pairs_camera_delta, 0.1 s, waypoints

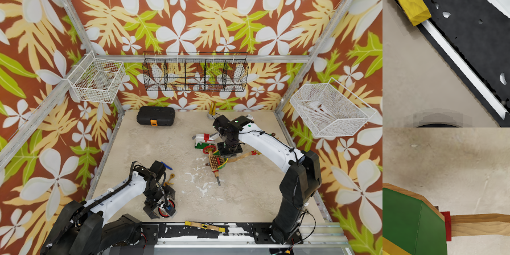R 177 142 749, 4 60 80, 99 -15 6, 4. L -118 364 691, 34 77 53, -64 61 -47, 93. Camera 799, 0 -63 -78

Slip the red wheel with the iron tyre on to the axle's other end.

R: position x=+0 y=+0 z=+1 rotation rx=+0.1 ry=-0.2 rz=+0.1 grip=-4 | L: position x=+1 y=+8 z=+10 rotation rx=+0.8 ry=+0.3 rz=+0.3 grip=+1
